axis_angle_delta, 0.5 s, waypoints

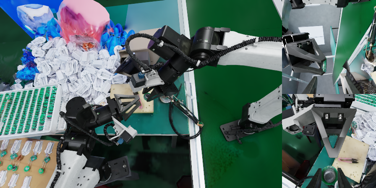R 152 42 258, -5 71 -71, 99 15 8, 27. L 152 84 240, 14 -99 -10, 5 11 -99, 44. Camera -105 58 755, 48 1 -88, -27 -95 -15

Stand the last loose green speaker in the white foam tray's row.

right position: 0.4 2.0 -0.8; rotation: -0.45 -0.06 -0.89 2.6; gripper: 2.3
left rotation: -0.18 -0.98 0.00 2.3; gripper: 4.4
